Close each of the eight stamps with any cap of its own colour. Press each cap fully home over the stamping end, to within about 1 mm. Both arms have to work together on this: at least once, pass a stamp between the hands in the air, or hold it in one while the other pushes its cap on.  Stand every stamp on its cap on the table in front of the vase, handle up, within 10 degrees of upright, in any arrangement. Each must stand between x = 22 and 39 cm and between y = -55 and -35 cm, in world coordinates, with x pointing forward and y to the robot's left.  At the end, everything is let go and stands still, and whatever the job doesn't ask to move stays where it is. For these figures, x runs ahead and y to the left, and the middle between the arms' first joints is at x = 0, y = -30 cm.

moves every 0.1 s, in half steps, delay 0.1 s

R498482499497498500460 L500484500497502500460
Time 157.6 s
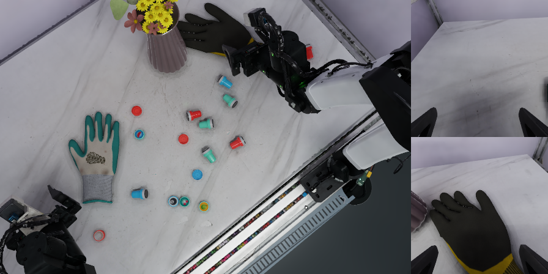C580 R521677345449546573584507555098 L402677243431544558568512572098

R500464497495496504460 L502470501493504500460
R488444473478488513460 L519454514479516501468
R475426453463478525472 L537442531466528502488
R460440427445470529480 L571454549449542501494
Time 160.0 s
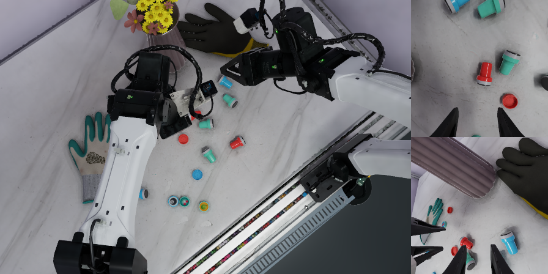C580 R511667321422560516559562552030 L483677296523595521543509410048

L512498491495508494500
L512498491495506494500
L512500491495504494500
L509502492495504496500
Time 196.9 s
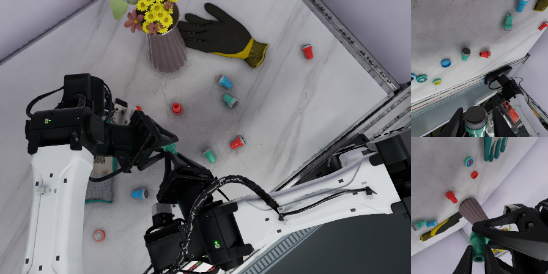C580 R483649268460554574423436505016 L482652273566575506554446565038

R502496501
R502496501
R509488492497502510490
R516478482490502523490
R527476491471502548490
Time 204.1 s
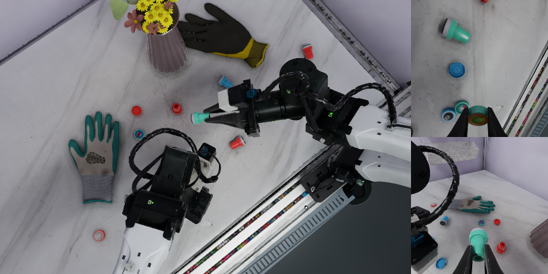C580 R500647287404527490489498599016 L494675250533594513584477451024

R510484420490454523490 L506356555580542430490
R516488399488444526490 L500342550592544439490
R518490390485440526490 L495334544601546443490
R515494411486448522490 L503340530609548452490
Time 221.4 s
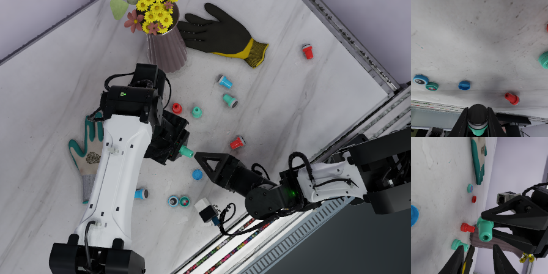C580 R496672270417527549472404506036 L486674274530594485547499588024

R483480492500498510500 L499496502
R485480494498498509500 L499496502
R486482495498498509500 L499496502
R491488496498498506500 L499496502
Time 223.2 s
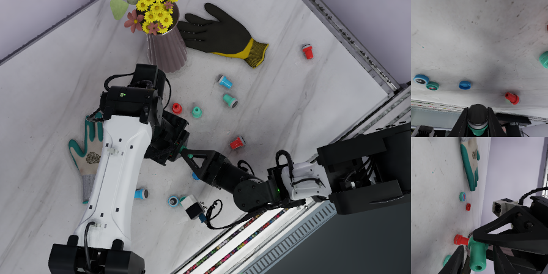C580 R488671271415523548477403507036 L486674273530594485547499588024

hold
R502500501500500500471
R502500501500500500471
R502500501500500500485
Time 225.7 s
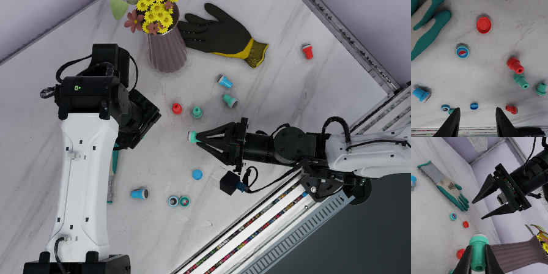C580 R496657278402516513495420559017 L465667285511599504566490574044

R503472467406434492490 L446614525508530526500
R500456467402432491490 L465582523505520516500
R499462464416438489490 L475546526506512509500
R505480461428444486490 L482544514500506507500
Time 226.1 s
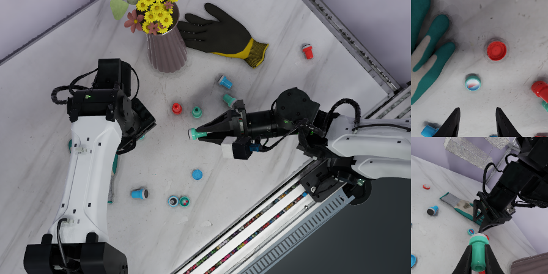C580 R496652280402514484479450584017 L459680286501600506576495564044

R506496459451460485490 L483544502495504506500
R504496468468472489490 L484544498492502504500
R500492480482484494490 L485544496492502504500
R497492490489490494490 L486544495492502504500
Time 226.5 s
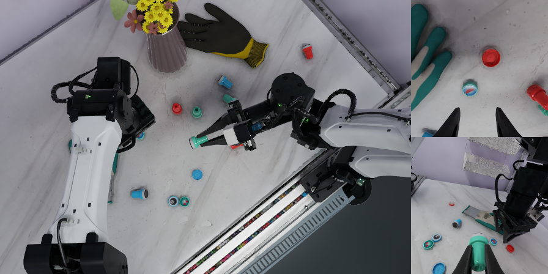C580 R497651276407512464462471588017 L459680288500600509577494563044

R496496495492494497490 L488538493492502504500
R496496499495496496490 L490524493493500502500
R496496499 L495510496
hold
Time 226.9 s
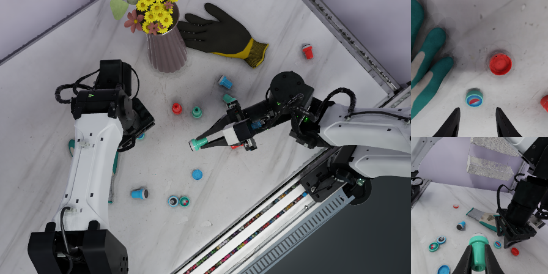C580 R497650275409512461459474588017 L457685287499600505578497563044

hold
hold
hold
hold
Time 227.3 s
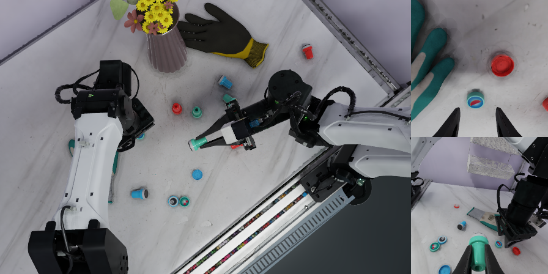C580 R497651275409513461459476588017 L457685287499600505578498563044

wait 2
L500498503
L500498503
hold
R491490498485492496490 L502518497497500500500
R482484494470482490490 L502538491491500498500
R477482490459474484490 L501544488490500500500
R480486487454472481490 L502542487488500499500
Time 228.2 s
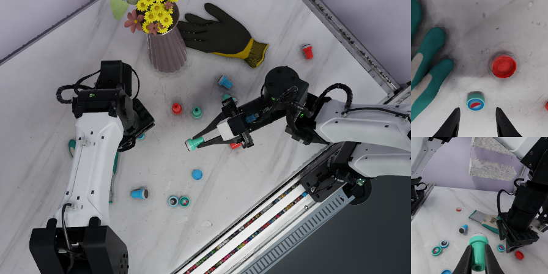C580 R495648275411511456455482587017 L457688287499600503578499563044

R492496487465478483490 L503528490493500500500
R501502488477486487490 L500518493
R504504491488492493490 L501512496
R504504495494496495490 L502510494
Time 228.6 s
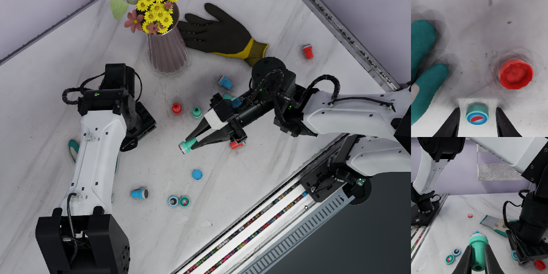C580 R492647274416509446446498584017 L457692286499600500578501563044

R501506498 L502510491
R501506498 L503510490
R500506500 L501510488496500499469
R500506500 L501510488496500499469
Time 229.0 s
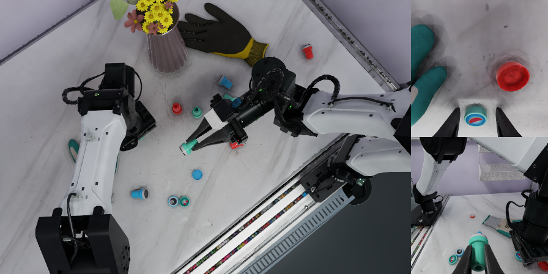C580 R493647273417509445445500583017 L457692287499600501578500563037

R500504503 L503510490496500499483
L502508491496500499490
L503508490496500499490
L502508491496500499490
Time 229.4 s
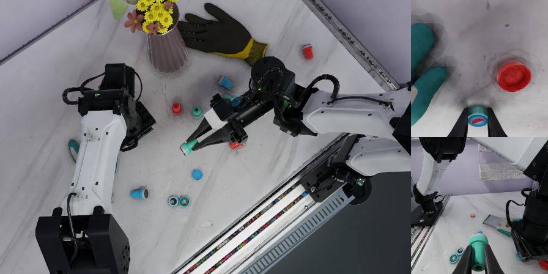C580 R493647273417509445445501583017 L457692287499600501578500563024

L502508491
L502508491
L502484491
L502460491
L509426482512518484490
L515394484530536470490
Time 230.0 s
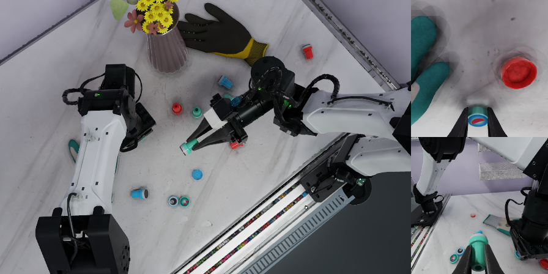C580 R493647273417509445445502583017 L457692285499600498578502562024

L524366481554554458490
L530342493575564454490
L540340503591572456490
L550352507599578459490
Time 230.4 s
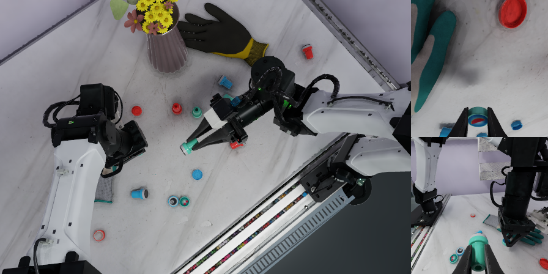C580 R493647273417509445445502583017 L459680274519598508587480544024

L557366508605582467490
L558370506610584471490
L558368506620584478490
L560360508627584481490
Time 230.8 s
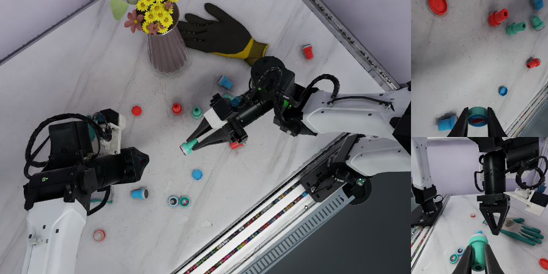C580 R493647273417509445445502583017 L465669267543584532589454501024

L564358506634582489490
L566358505639582492490
L573370513641578499490
L576380520643574500490
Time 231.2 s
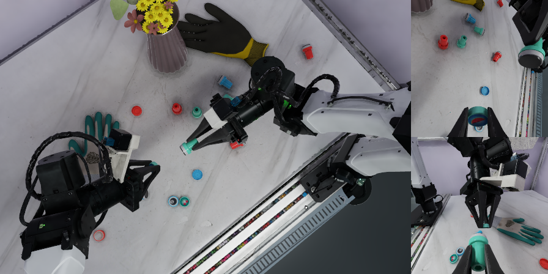C580 R493647273417509445445502583017 L474659263565559548576459449024

L570402533614556501490
L564414541588538504490
L545420539563524503490
L525434529544514501490
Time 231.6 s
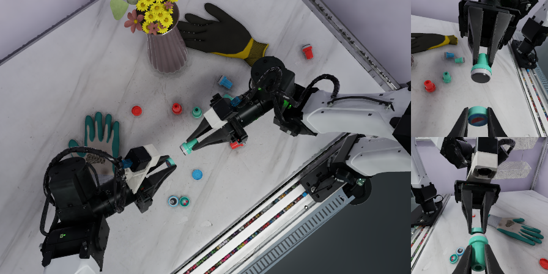C580 R493647273417509445445502583017 L483654265576538552560486422024

L511444518531510499490
L508450513525508497490
L507452510522508497490
L508454509520508497490
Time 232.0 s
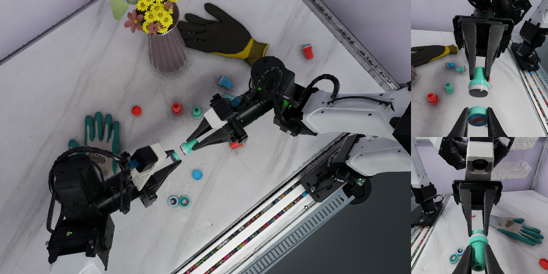C580 R493647273417509445445501583017 L484652267577535553558493419024

L507460508517506498490
L505464506514504498490
L501470506513502500490
L499474504509502502490
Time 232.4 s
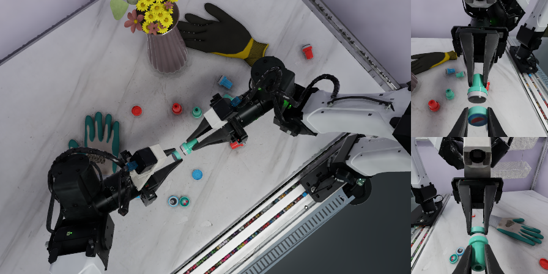C580 R493647273417509445445501583017 L485650268579531552556496417024

L499480504506500502490
L499488502
hold
L500508497
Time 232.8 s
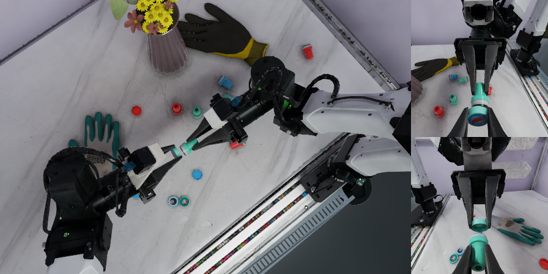C580 R493647273417509445445501583017 L485646269580529553556500417024

L500510497
L500508497
L498508499
L498508499
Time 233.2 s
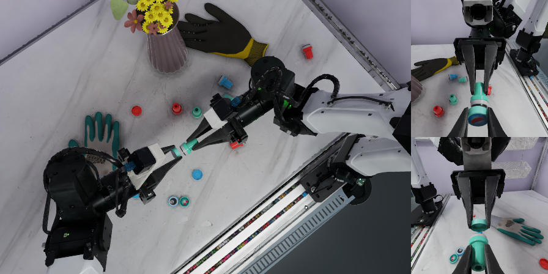C580 R493647273417509445445501583017 L485646268580529553556500417024

L498506499
L500506500
L500504500
L500504500
L502504501
L505506504501498498490
L510506507
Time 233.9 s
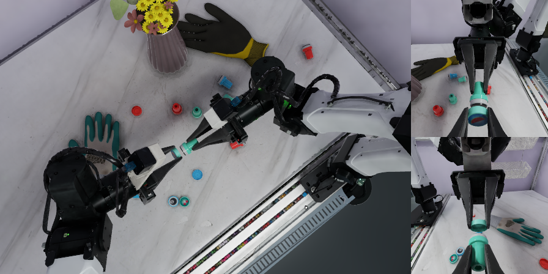C580 R493647273417509445445501583017 L485647268580529553556500417024

L516508509
L518506513
L515510514
L507514510
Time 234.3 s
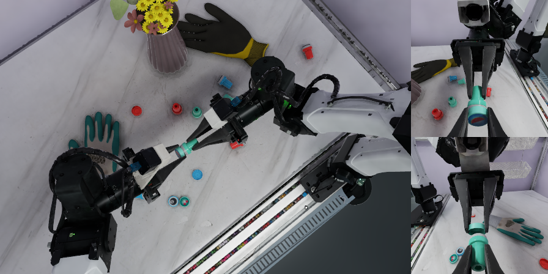C580 R493647273417509445445501583017 L487646269580528553555501417024

L501520508
L501524506
L500528503
L500528503500500493490
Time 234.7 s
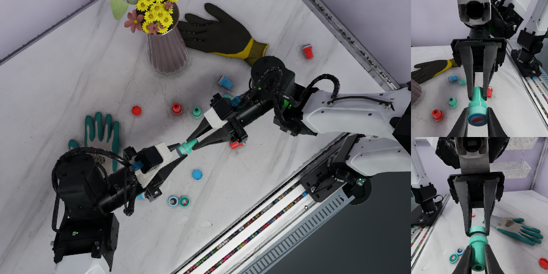C580 R493647273417509445445501583017 L487648269579528554556502417024

L499526504504500485490
L504518505513500472490
L509512504517502460490
R498492499 L512502507522502454490
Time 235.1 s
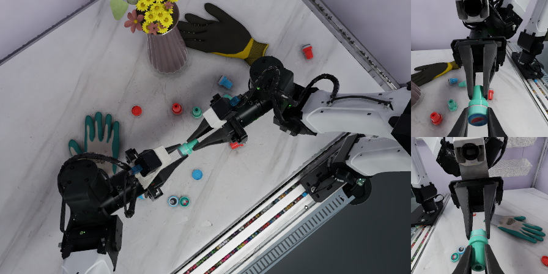C580 R493648273417510445445504583017 L488650270581520556556503417024

R498488499504500508490 L513490510525502451490
R500484497506500509490 L511484506517502465490
R500484493506498509490 L512480501510502477490
R502484491504496508490 L512482497501502486490
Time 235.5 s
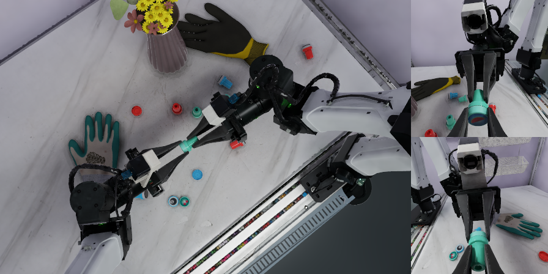C580 R493649275416511447447504585017 L488650272583498556556502418024

R502494491 L512492497497502490490
R500504493 L512502497495502494490
R502510494496500495490 L512508497494502495490
R501510496495500494490 L511510498495502496490
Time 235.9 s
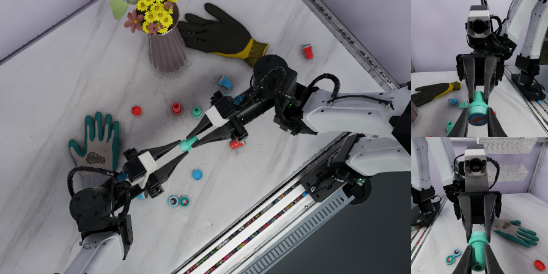C580 R493646274416508446446498584017 L488648271582494556557502418024

R501510496495500494490 L511510498495502496490
R500510497495500494490 L510510500495502496490
R501510498496500495490 L512510501
R501510498496500495490 L512510501
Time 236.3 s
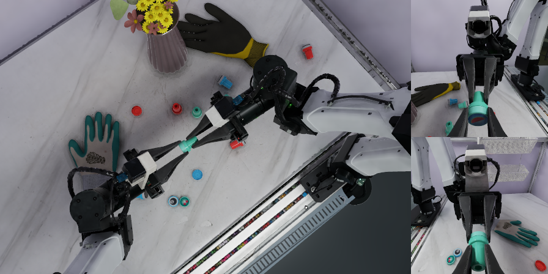C580 R493646274416508446445499584017 L488648271582493556557502418024

R501510498496500495490 L512510501
R501510498496500495490 L510510500
R501510498496500495490 L510510500
R501510498496500495490 L512510501
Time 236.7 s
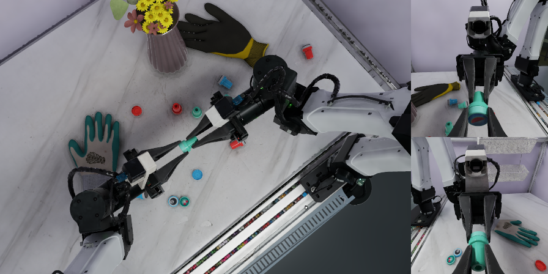C580 R493646274416508446446499584017 L488648271582493556557501418024

R501510498496500495490 L512510501496502499514
R501510498496500495490 L510510500496502499514
R501510498496500495490 L509510502496502499511
R501510508496504495490 L494506505
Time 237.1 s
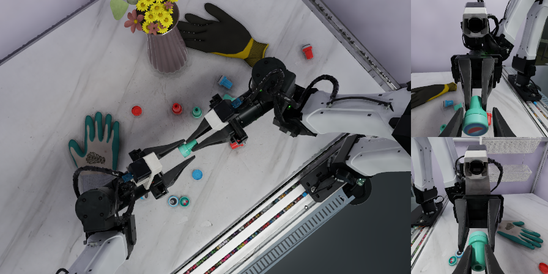C580 R493646272417508444444499583017 L492648270584493554554501416036

R502510511496504495490 L485502506
R501510508496504495490 L485500506
R502510507496504495490 L488500506
R501508506 L493498502
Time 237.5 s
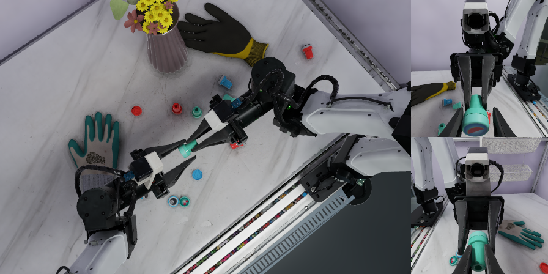C580 R493646272417508444444500583017 L491649271584494555555499416037

R501508506
R500504503
R509504512502504497490
R516502519505506494490
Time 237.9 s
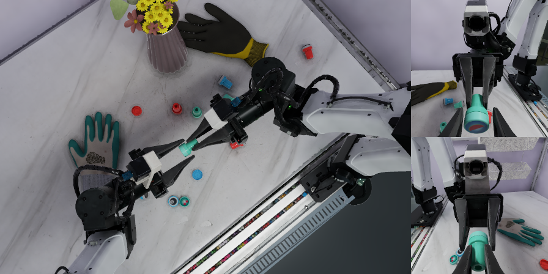C580 R493647273417509445445502583017 L490649271583494555555499417037

R511512531514514485490
R502520537524518478490
R480544543541520463490
R463562549552520451490
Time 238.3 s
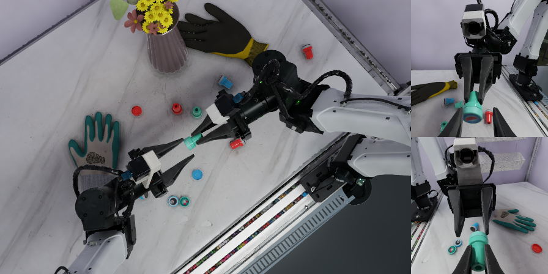C580 R494649277415518451451503587017 L490649271583494556556499417037

R461580541562514442490 L484498481500500500500
R473598525566504432490 L465498463499500502500
R495608516570494425490 L449492444490490503500
R509600514572486422490 L446476432485484506500
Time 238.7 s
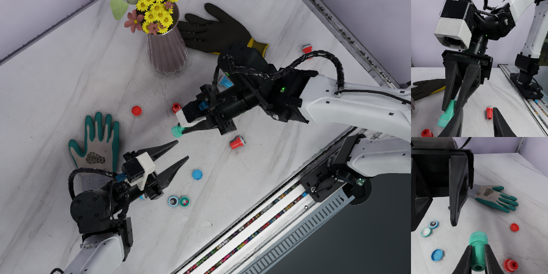C580 R487658283421551468457490590017 L486650270581495558558496419037

R524582515574474423490 L461470443482482511500
R532570514572464422490 L472482461475480513500
R539558515570454420490 L479514481462478514500
R545548514567446418490 L481536496451474515500
